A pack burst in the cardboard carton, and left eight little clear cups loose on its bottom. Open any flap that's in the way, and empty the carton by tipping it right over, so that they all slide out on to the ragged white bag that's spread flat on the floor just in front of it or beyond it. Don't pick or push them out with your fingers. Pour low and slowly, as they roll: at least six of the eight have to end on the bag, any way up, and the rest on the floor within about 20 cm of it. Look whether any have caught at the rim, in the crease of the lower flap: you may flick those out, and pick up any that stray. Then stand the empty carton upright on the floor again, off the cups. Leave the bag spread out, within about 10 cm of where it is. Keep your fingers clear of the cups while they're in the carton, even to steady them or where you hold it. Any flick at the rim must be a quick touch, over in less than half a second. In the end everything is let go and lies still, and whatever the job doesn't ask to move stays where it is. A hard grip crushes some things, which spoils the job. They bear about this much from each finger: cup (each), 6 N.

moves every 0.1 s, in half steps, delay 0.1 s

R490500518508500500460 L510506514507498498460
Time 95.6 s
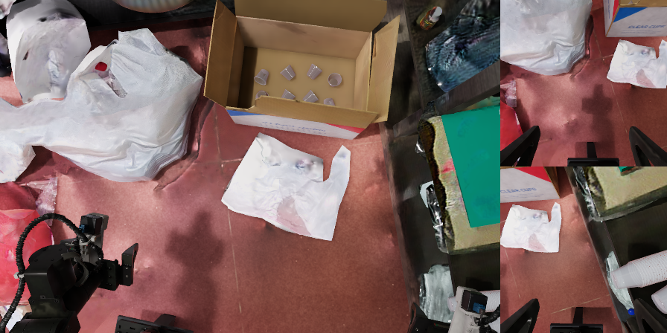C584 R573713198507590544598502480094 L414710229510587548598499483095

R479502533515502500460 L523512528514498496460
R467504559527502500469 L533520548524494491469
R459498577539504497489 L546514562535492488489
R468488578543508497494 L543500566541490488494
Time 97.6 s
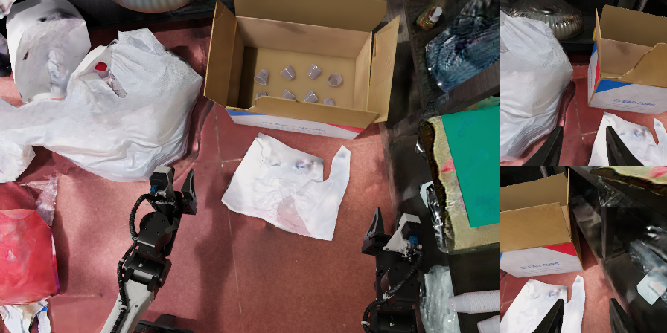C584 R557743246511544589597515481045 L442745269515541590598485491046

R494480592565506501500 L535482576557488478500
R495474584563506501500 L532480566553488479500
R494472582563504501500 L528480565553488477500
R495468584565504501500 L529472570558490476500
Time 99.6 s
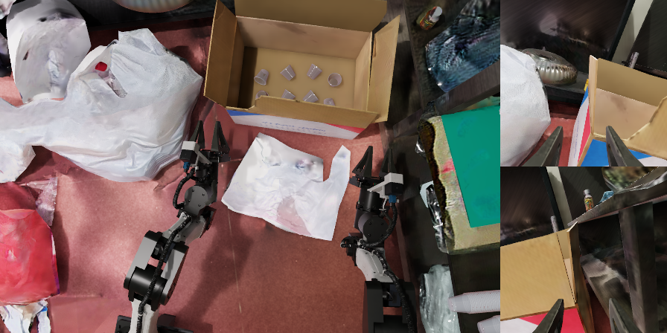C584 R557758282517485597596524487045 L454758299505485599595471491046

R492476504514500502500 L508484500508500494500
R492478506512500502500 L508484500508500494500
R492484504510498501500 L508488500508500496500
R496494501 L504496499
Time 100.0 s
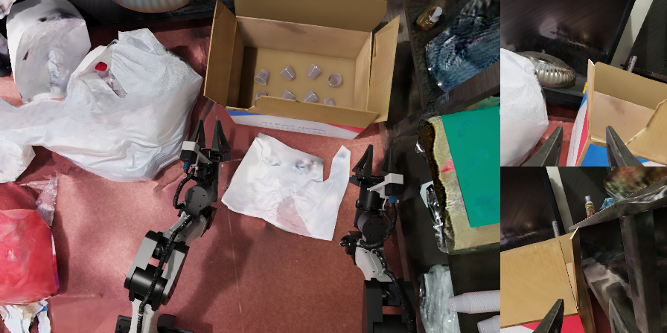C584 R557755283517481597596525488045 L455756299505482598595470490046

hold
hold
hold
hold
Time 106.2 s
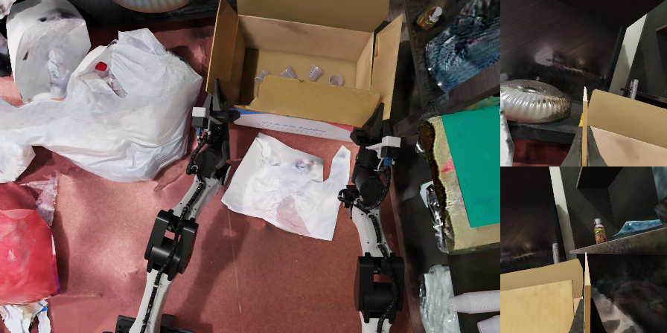C584 R557747306519460589597519488003 L459748323499460591596474489003

R489334469530498503498 L485332468525500487499
R490342470535498502498 L484342470532500485499
R489346467539498504498 L481350467535500482499
R489348467539498504498 L483350466535500482499
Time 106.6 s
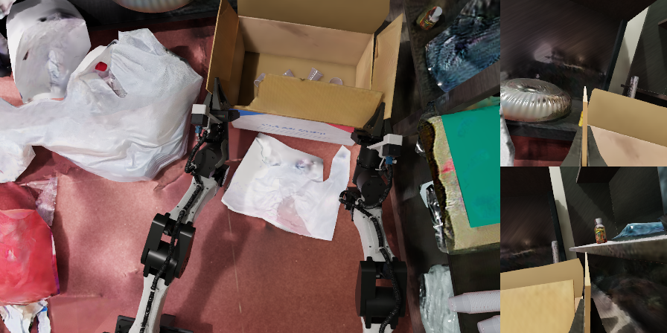C584 R557745306519464591597519487003 L460746323500464593597476490003

R489346467539498504498 L483350466535500482499
R489348467539498504498 L483352467535500482499
R491352468539498504498 L485356468535500482499
R492358466541500502498 L485362468537500482499
R489336461534500504498 L482342463530500484499
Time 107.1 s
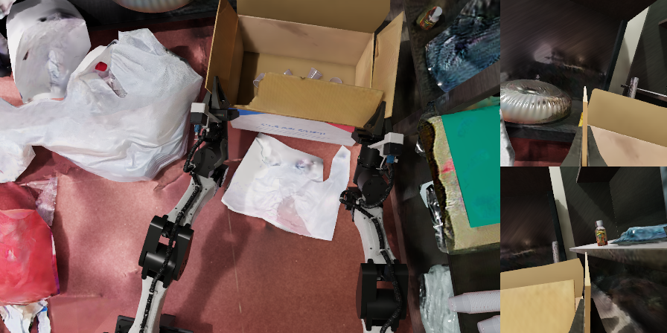C584 R557741306519464591597519487003 L460742323500464593597476490003

R488358463530500503498 L484366464526500485499
R487362454511500505498 L483374455505500489499
R486380450491500510498 L482392450487500494499
R486416445469500511498 L481430448467500498499
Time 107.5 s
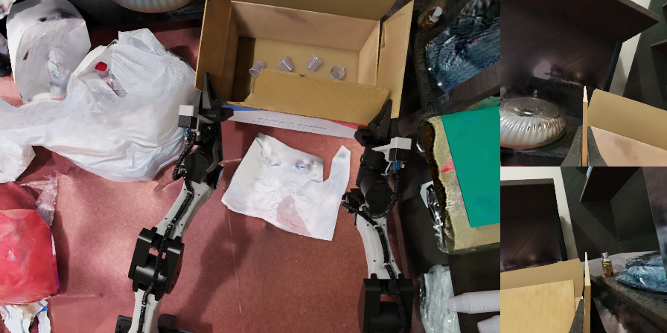C584 R556722302519459589597520489003 L457722318499459591596474489003

R491436447460500513498 L484448451458498502499
R496466446456502514498 L489476448453498502499
R498494445452502514498 L495504448449500503499
R501520444448502513498 L498532447444500504499
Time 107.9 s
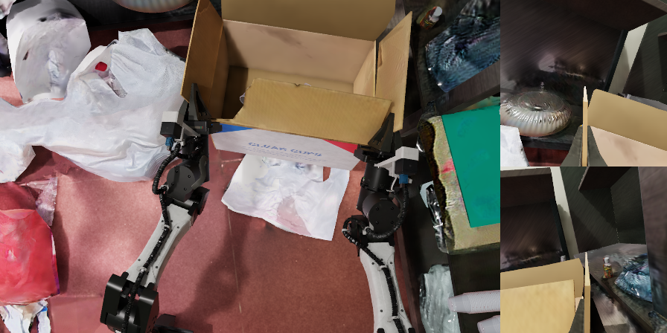C584 R553708292520477595597521485003 L454707308499476597597475494003

R501534442443504514498 L499548448442500505499
R502544440444504512498 L502558446441500507499
R502548438444506512498 L503562444441500507499
R504560434444506512498 L505572443441500507499
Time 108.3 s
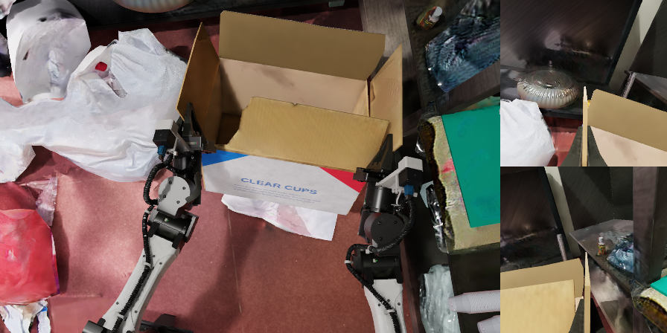C584 R551708281520503598596521480003 L453706298500503600598478501003

R506570433442506511498 L506582441441500509499
R507584431442506511498 L508594440441500509499
R509590431442506511498 L510598440441502509499
R508596433442506511498 L510600442442502511499
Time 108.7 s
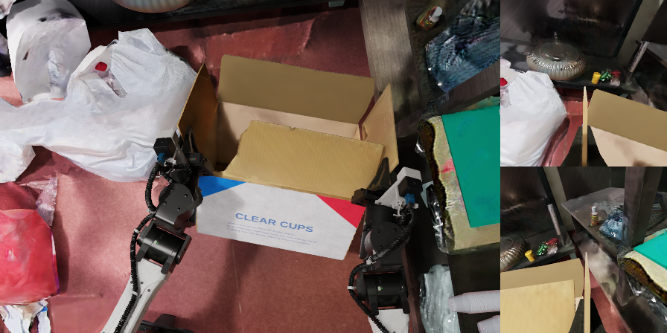C584 R550714270520530593595518474003 L452713286499529596598483506003

R506598435443506509498 L509598444442502511499
R507598437445506510498 L510598449444502512499
R506596441447506509498 L509596450446502511499
R508574454459506504498 L511580464458502508499
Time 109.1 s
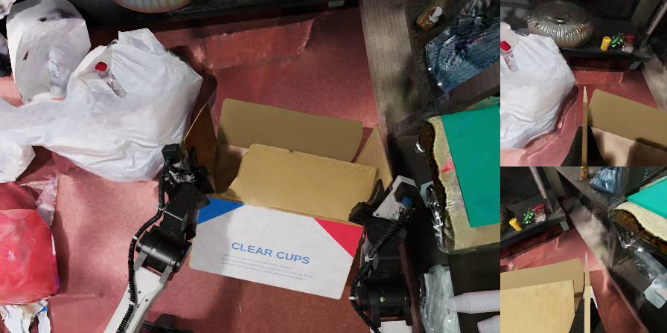C584 R550727260518555581594516469003 L451725277497554584599491509003

R510570461463506503498 L511578470462502507499
R513564466468506501498 L513576477465502504499
R514564469468506501498 L517576480467502505499
R515564473471506499498 L518578483469502505499
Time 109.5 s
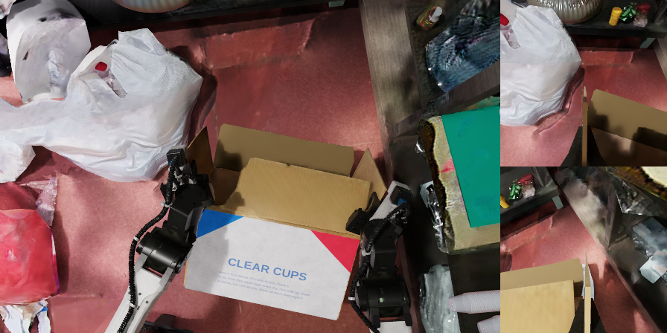C584 R548734254516567572593514466003 L450732271495565576599496510003

R516562476473506500498 L521576488472502504499
R517560480473506498498 L519576491472502502499
R518560483475506499498 L521576494474502502499
R517560484475506499498 L520578496474502502499
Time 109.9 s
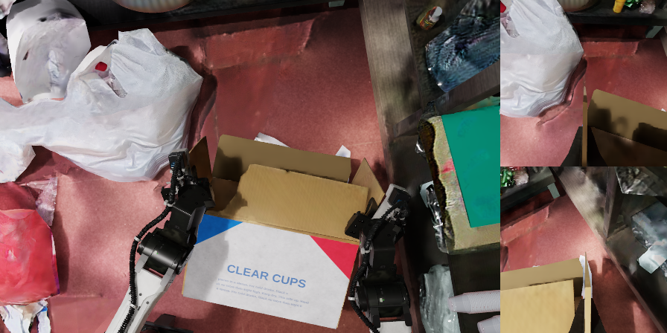C584 R548737251515572567593513465003 L450734268494570571599498510003

R519562485475504499498 L522578496474502502499
R519564485475504499498 L520580496472502502499
R517568486475504499498 L520582496472502502499
R518566489475504499498 L520580498474502502499
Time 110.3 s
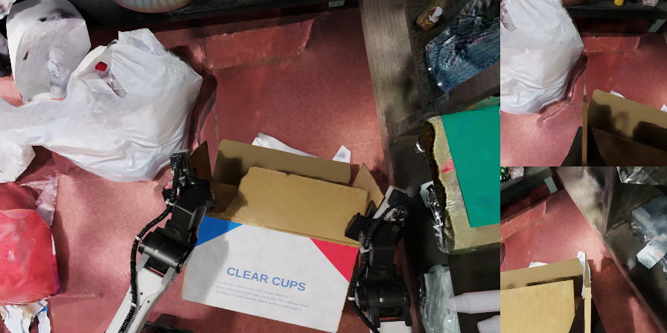C584 R548739249515575565593512465003 L450736267494572569599498510003

R518562491477504499498 L520574498476502503499
R517560493480504498498 L519572500476502503499
R516560495480504498498 L518570501478502504499
R518558495482504499498 L518568501478500504499
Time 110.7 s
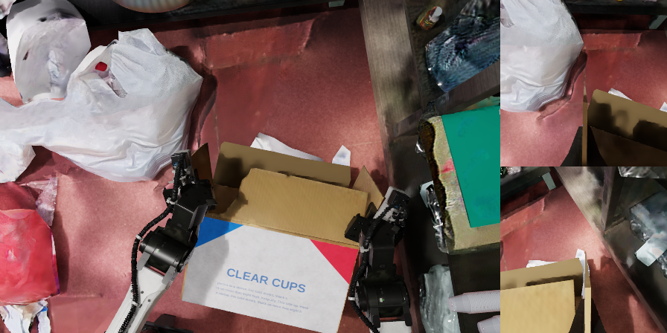C584 R548740248515576564593511464003 L450737266495573568600498510003

R518558497482504499498 L518568501478500504499
R513556498482504499498 L515566498480502502499
R509544499486502498498 L511556493482502503499
R507526498490502497498 L507536492489502503499
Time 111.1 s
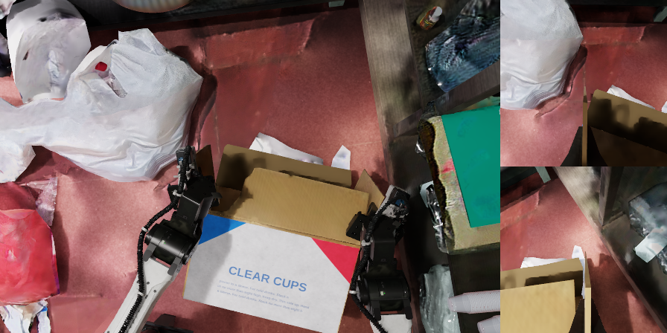C584 R550745248515579559592510463003 L451742267494577564599499510003

R505508497 L506518494493502502499
R504500499 L506508495
R504498501 L505504497
R505496504 L504504499
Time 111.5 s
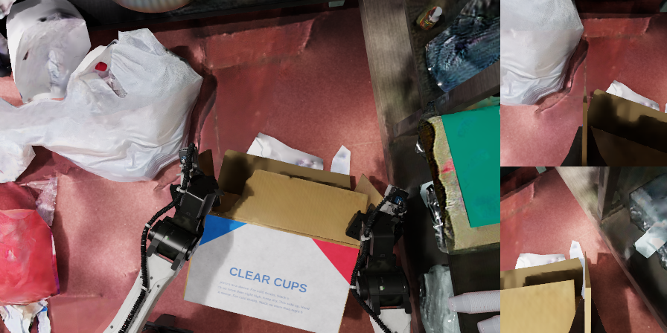C584 R550747247515581556592509462003 L451745267493579561599500511003

R505496504 L504502499
R503496503 L504502499
R503494503
R501494504
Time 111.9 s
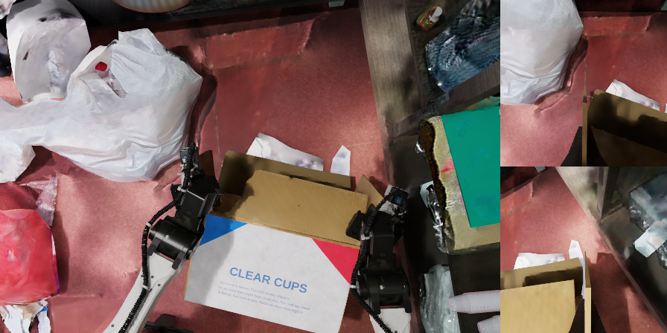C584 R550748247515582556592508462003 L452746267493579560599500510003

R501494504
R500500500498500499498 L502504492495506503499
R497506495492500500498 L504512489491508503499
R496520486480500502498 L507526479479516506499
R494532479472498504498 L511540470470522508499
R493540477465498506498 L512548468462528507499
R490546472462498507498 L511554464458530508499
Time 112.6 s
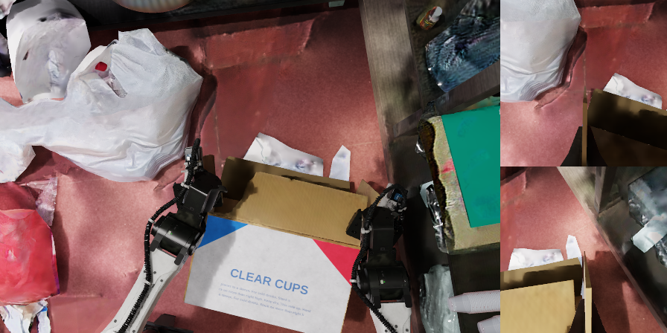C584 R550750246516586549592505461003 L453749265494584554600502506003

R489546474462498507498 L509552465458530506499
R486546471462498507498 L509550465459532504499
R485544472464498508498 L509546463459536504499
R486542471464498510498 L514542462460540502499
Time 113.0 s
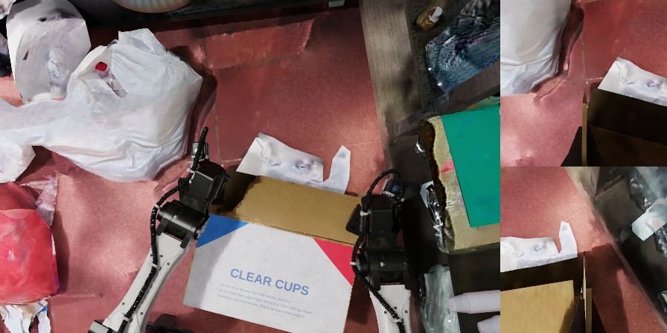C584 R551755245515592536592501460003 L454756265495591542600504502003

R486542471464498510498 L516538461462540501499
R488544471465498510498 L517536457460542500499
R489544474467498511498 L519532458463542499499
R491542476467496511498 L520530456463542499499
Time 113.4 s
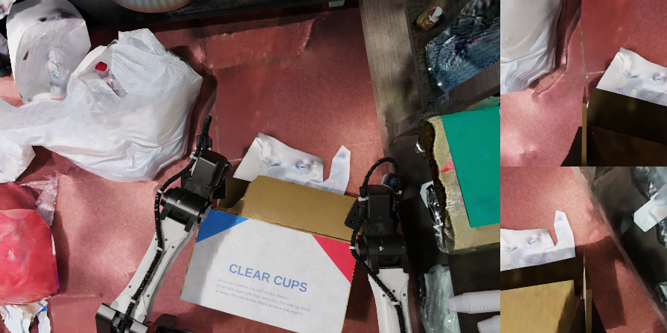C584 R550759245514596525591497459003 L454761266495594532600505499003

R491538481470496510498 L520528456463542497499
R491538481472496510498 L521526454463542497499
R492536479472496508498 L519524452463540497499
R490534478474496509498 L518522447461540496499
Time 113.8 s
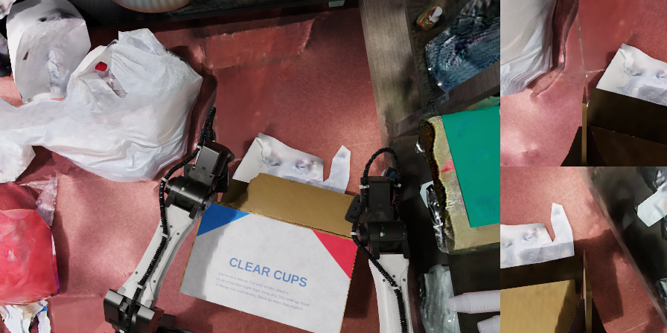C584 R550762246512598518591496459003 L455764269495596527600506497003

R490532478475496507498 L515520444464538495499
R491532476477496507498 L514520441464538495499
R491532476477494507498 L515520440464538495499
R491532476477496507498 L516520440464538495499
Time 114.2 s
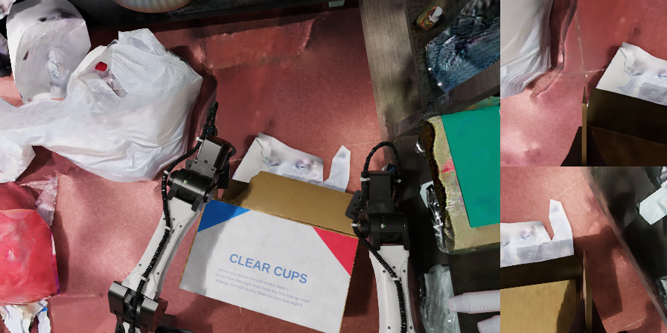C584 R551764247511598514591495459003 L455765270494597524600507496003

R490532478479496508498 L515520438462536494499
R490532478479494508498 L515520438463536493499
R490530478479494506498 L515520438463536493499
R490530478479494506498 L514520435463536493499
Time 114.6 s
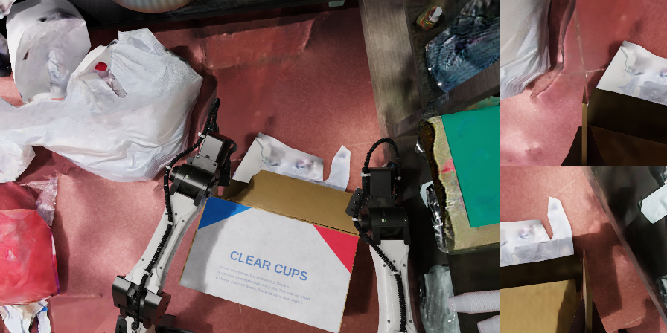C584 R551765248511599511591495459003 L455767271494597522600507495003

R490530478479496506498 L514518435463536493499
R492530479479496506498 L516518436463536493499
R492530479479496508498 L516518436463536493499
R493530477479494508498 L516518436463534493499
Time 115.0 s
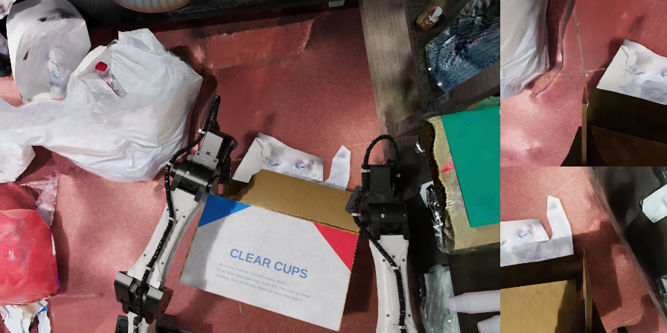C584 R551766249510599509591494459003 L455768272494598520600507495003

R493530477479494508498 L516518436463534493499
R491530476479496506498 L516518436463534493499
R491530476479496506498 L514518435463534493499
R491530476479496506498 L514518435463534493499
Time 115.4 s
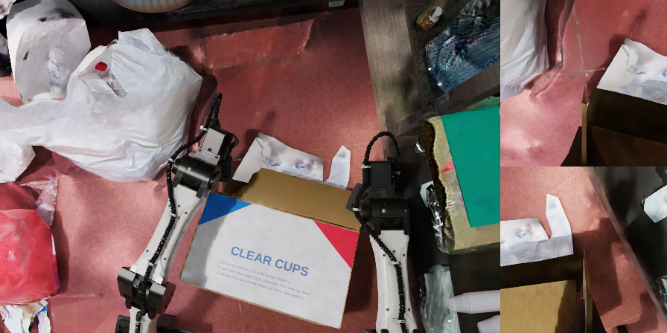C584 R551767250510599507591494459003 L456769273493598518600508495003

R491528476481494507498 L514516435463534491499
R491526474481494507498 L514514433465534491499
R491524474483494507498 L515512431465534491499
R491524474483496507498 L513510431465534491499
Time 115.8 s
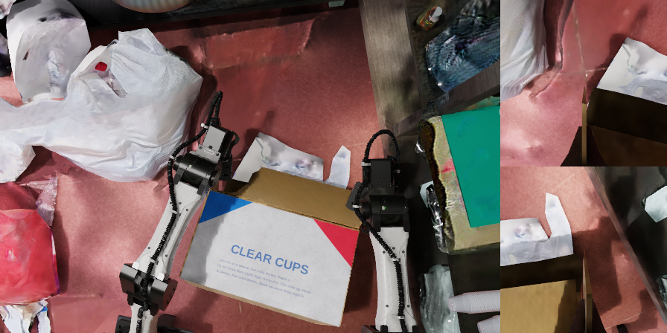C584 R551767250509599506591494459003 L456769274493598517600508494003

R489524474483496507498 L513510431465534491499
R489524474483496507498 L513512431465534491499
R491522474484496505498 L514510433465532491499
R493520477486496506498 L514508433468532490499
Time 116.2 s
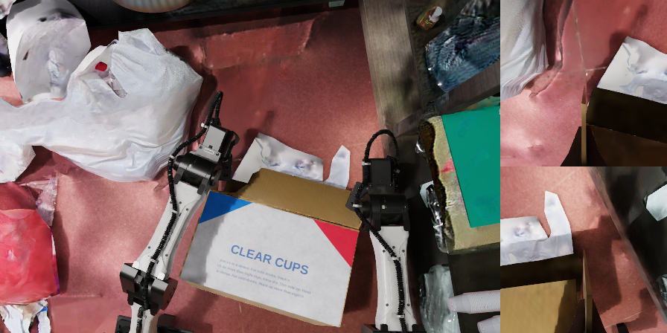C584 R551768250509600504591494459003 L455770273493599516599508494003

R493518477486496504498 L514508435468532490499
R492518479486496504498 L514508435468532490499
R492518479486496504498 L514508433468532490499
R492518479486496504498 L514508433469532491499
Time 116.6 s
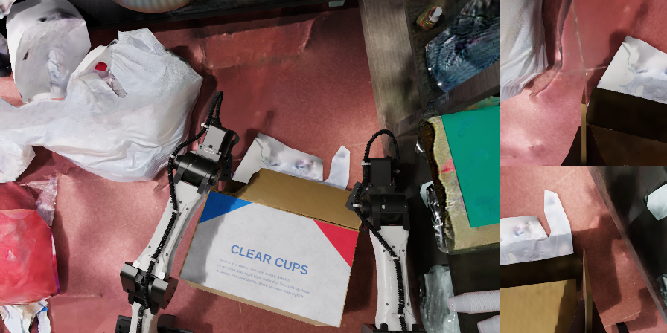C584 R551768249508600504591494459003 L456770273493599515599508493003

R493518477486496504498 L514508433469532491499
R493518477486496504498 L514508435468532490499
R493518477488496505498 L514508433468532490499
R492518479488496505498 L514506435469530491499
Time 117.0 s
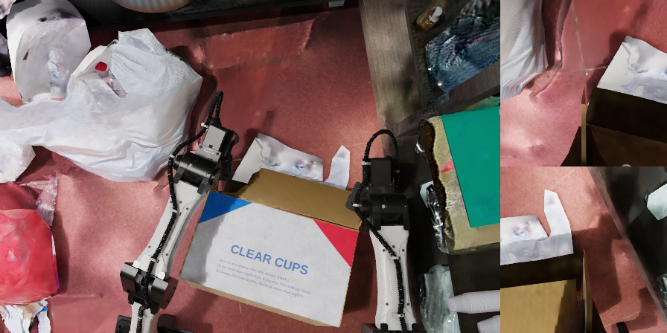C584 R551768249508600504591494459003 L456770273493599515599508493003

R493518477486496504498 L514508435469530491499
R493518477486496504498 L514508435469530491499
R492518479488496505498 L514508433469530491499
R492518479488496505498 L514508433469530491499
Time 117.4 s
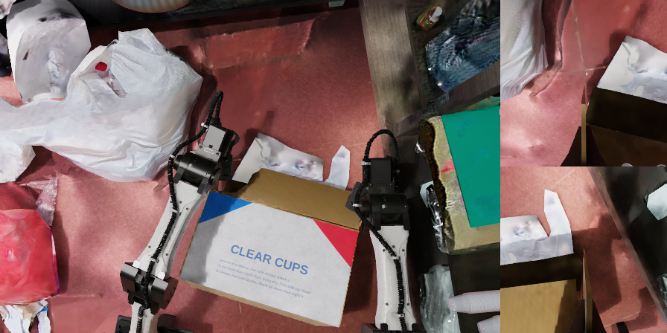C584 R551768249508600504591494459003 L456770273493599515599508493003

R492518479486496504498 L514508433469530491499
R493518477486496504498 L514508435469530491499
R492518479488496505498 L514508435469530491499
R492518479488496505498 L514508433469530491499
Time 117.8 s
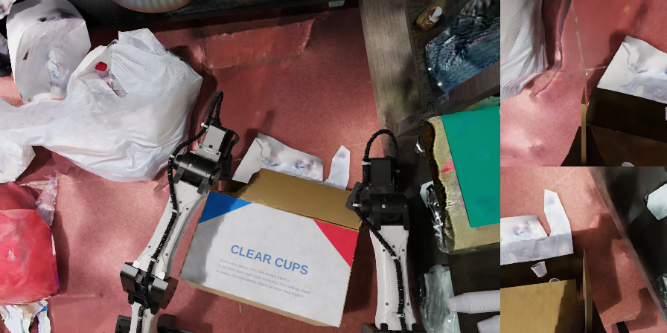C584 R551768249508600504591494459003 L456770273493599515599508493003

R492518479488496505498 L514508435469530491499
R493518477488496505498 L514508435469530491499
R492518479488496505498 L514508433469530491499
R492518479488496505498 L514508435469530491499
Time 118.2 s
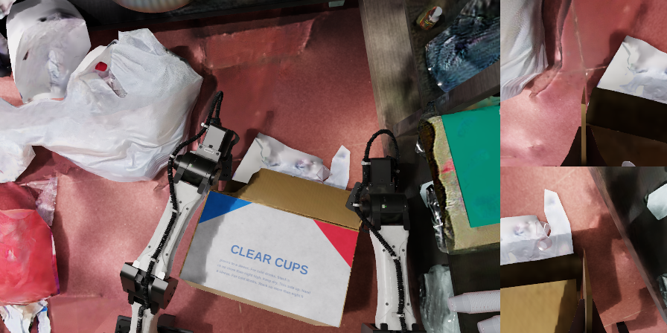C584 R551768249508600504591494459003 L456770273493599515599508493003

R492518479488496505498 L514508435469530491499
R492518479488496505498 L514508435469530491499
R492518479488496505498 L514508435469530491499
R492518479488496505498 L514508433469530491499
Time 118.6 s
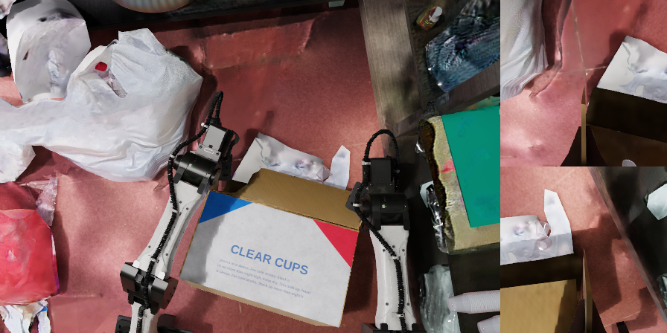C584 R551768249508600504591494459003 L456770273493599515599508493003

R492518479488496505498 L514508435469530491499
R492518479488496505498 L514508433469530491499
R492518479488496505498 L514508435469530491499
R492518479488496505498 L514508435469530491499
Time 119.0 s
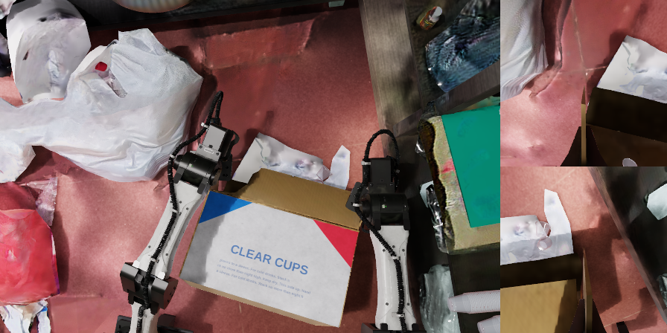C584 R551768249508600504591494459003 L456770273493599515599508493003

R492518479488496505498 L514508435469530491499
R492518479488496505498 L514508435469530491499
R492518479488496505498 L514508435469530491499
R492518479488496505498 L514508435469530491499
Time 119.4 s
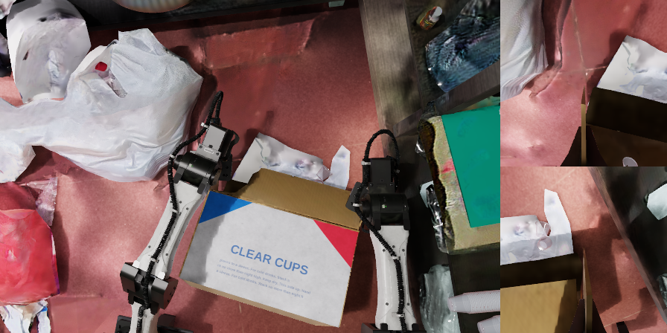C584 R551768249508600504591494459003 L456770273493599515599508493003

R492518479488496505498 L514508435469530491499
R492518479488496505498 L514508435469530491499
R492518479488496505498 L514508433469530491499
R492518479488496505498 L514508435469530491499
R492518479488496505498 L514508435469530491499
R492518479488496505498 L514508435469530491499
R494518479488496505498 L514508435469530491499
R492518479488496505498 L514508435469530491499
R492518479488496505498 L514508435469530491499
R492518479488496505498 L514508435469530491499
R492518479488496505498 L514508435469530491499
R494518479488496505498 L514508435469530491499
R492518479488496505498 L514508435469530491499
R492518479488496505498 L514508435469530491499
R492518479488496505498 L514508435469530491499
R492518479488496505498 L514508435469530491499
R492518479488496505498 L514508435469530491499
R492518479488496505498 L514506435469530491499
R492518479488496505498 L514506435469530491499
R492518479488496505498 L514508435469530491499
R492518479488496505498 L514506435469530491499
R494518479488496505498 L514508435469530491499
R494518479488496505498 L514508435469530491499
R492518479488496505498 L514508435469530491499
R494518479488496505498 L514508435469530491499
R494518479488496505498 L514506435469530491499
R492518479488496505498 L514508435469530491499
R494518479489496503498 L514508435469530491499
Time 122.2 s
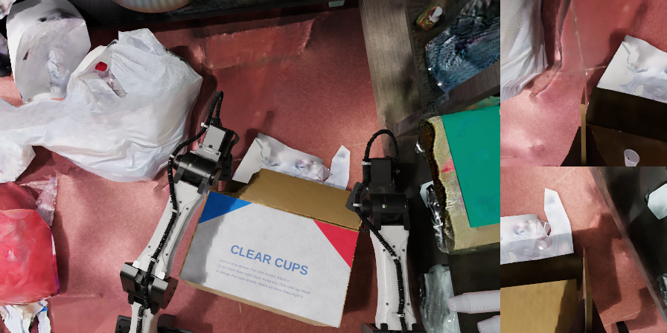C584 R551768249508600503591494459003 L456770273493599515599508492003

R493518481489496503498 L514508435469528491499
R495518482489496503498 L514508435469528491499
R495518482489496503498 L514508435469528491499
R495518482489496503498 L514508435469528491499
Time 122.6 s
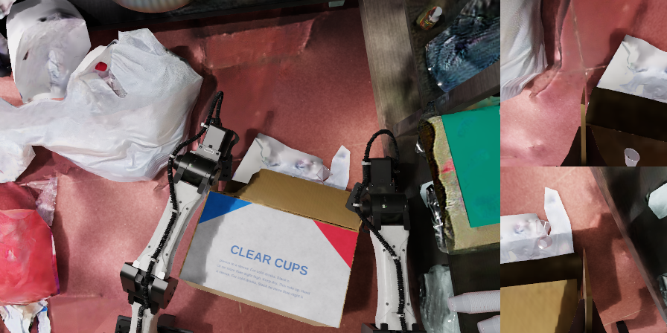C584 R551768249508600503591494460003 L456770273493599515599508492003

R495518482489498503498 L513506437469528491499
R495518482489498503498 L513508437469528491499
R495518482489498503498 L513506437469528491499
R495518484491498501498 L513506437471528491499
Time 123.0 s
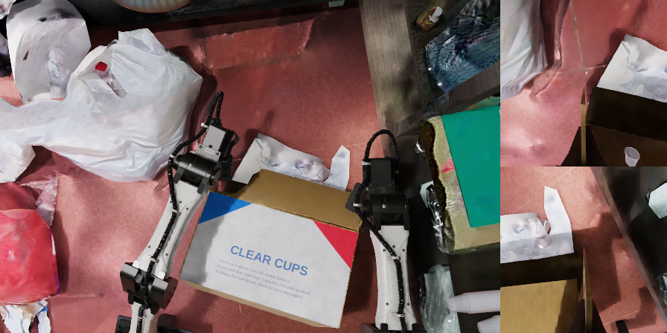C584 R550768249507600503591494460003 L456770273493599514599508492003

R495518484491498501498 L513506437471528491499
R496518484491498501498 L513506439471528491499
R496518484491498501498 L513506439471528491499
R495518484491498501498 L513506439471528491499
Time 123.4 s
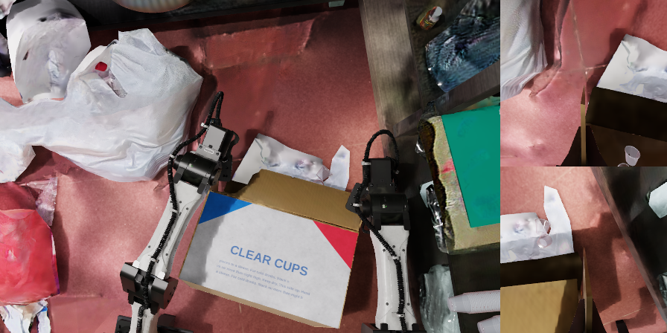C584 R550768249507600502591494460003 L456770273493599514599508492003

R495518484491498501498 L513506439471528491499
R496518484491498501498 L513506439471528491499
R496518484491498501498 L513506439471528491499
R496518484491498501498 L513506439471528491499
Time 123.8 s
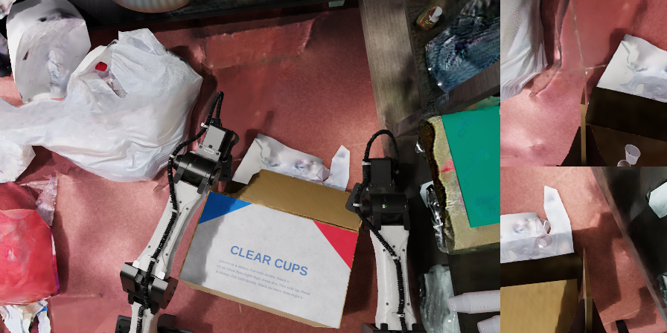C584 R550768249507600502591494460003 L456770273493599514599508492003

R495518484491498501498 L513506439471528491499
R496518484491498501498 L513506439471528491499
R496518484491498501498 L513506439471528491499
R496518484491498501498 L513506439471528491499
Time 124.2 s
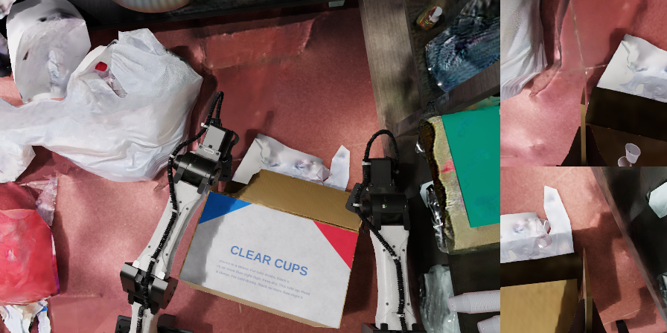C584 R550768249507600502591494460003 L456770273493599514599508492003

R496518484491498501498 L513506439471528491499
R496518484491498501498 L513506439471528491499
R496518484491498501498 L513506439471528491499
R496518484491498501498 L513506439471528491499
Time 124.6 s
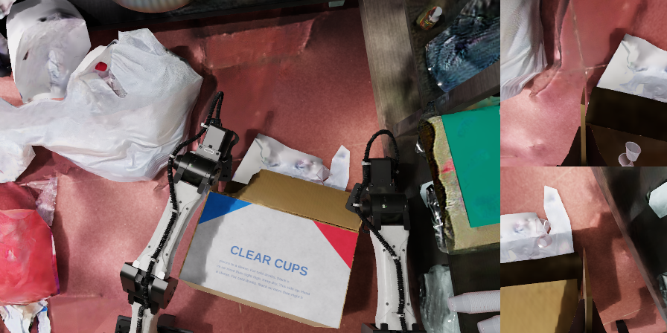C584 R550768249507600502591494460003 L456770273493599514599508492003

R496518484491498501498 L513506439471528491499
R496518484491498501498 L513506439471528491499
R496516484491498501498 L513506439471528491499
R496518484491498501498 L513506439471528491499
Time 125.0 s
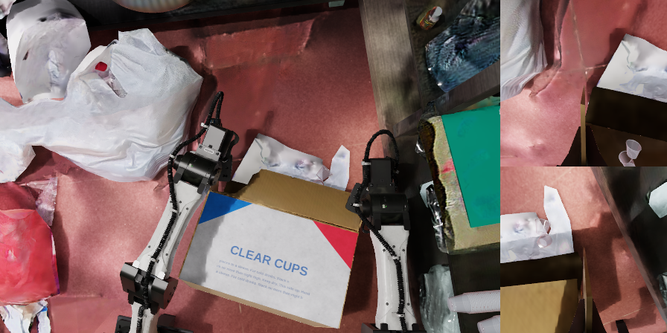C584 R550768249507600502591494460003 L456770273493599514599508492003

R496518484491498501498 L513506439471528491499
R496518484491498501498 L513506439471528491499
R496518484491498501498 L513506439471528491499
R496518484491498501498 L513506439471528491499
